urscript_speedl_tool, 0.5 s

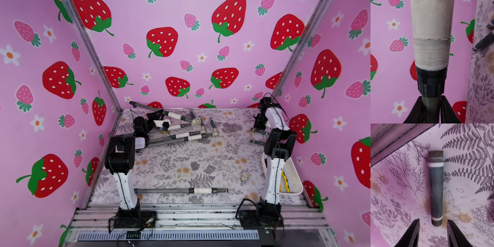R 476 836 659, 16 96 23, -40 28 -88, 38. L -156 704 677, 56 -2 83, 18 98 -10, 21. Camera 894, -1 77 64, 100 2 0

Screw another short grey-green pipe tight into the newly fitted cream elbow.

speedl(in_tool([0.000, 0.001, 0.001, 0.00, 0.00, 0.00]), a=5) # right
rq_move(151) # right
speedl(in_tool([0.000, 0.000, 0.000, 0.00, 0.00, 0.00]), a=5) # left
rq_move(255) # left
